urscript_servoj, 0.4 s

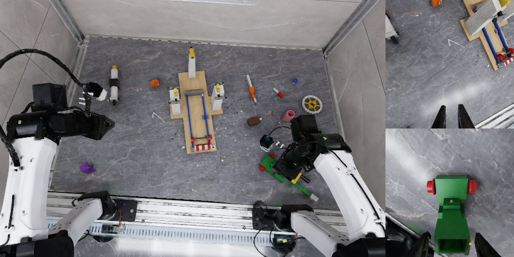R joints 5 70 47 -67 1 -48, 177 -293 87, -2 -1 -100, 80 -61 -1, 56. L joints 12 66 63 -68 25 20, 251 285 199, 39 -36 -85, -27 -92 27, 15. Camera 23 20 829, 34 1 -94, 6 -100 1
servoj([0.0840, 1.2253, 0.8182, -1.1780, 0.0101, -0.8417]) # right
rq_move(102) # right
servoj([0.2077, 1.1533, 1.0993, -1.1802, 0.4417, 0.3487]) # left
rq_move(215) # left

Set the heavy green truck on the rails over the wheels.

servoj([0.0882, 1.2225, 0.7770, -1.1186, 0.0031, -0.8289]) # right
rq_move(99) # right
servoj([0.2077, 1.1535, 1.0993, -1.1802, 0.4405, 0.3487]) # left
rq_move(217) # left
